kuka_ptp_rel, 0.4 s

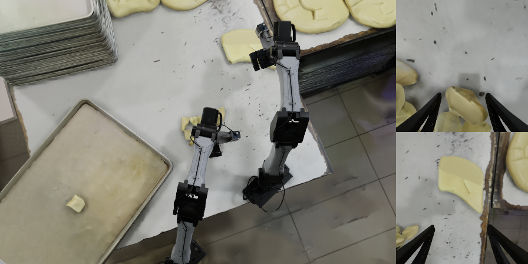R joints -44 111 104 -63 -8 -23, 337 -524 167, 34 -13 -93, -35 -94 0, 95. L joints -55 136 112 -62 11 68, 244 -179 16, -12 -16 -98, -83 55 1, 77. Camera 96 46 1459, 15 -15 -98, -68 -73 0

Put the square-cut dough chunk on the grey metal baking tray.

L: PTP_REL {A1 0.08, A2 -0.04, A3 -0.01, A4 -0.02, A5 0.23, A6 0.15}
L: GRIP(71.0)
